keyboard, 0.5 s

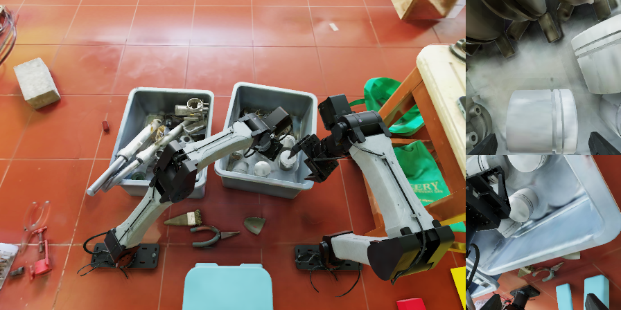R 191 687 331, -38 92 7, 61 30 -73, 69. L 113 841 479, 17 93 33, 85 3 -52, 77. Camera 903, 1 88 47, 100 -1 0

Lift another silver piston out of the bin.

L> f15 x1
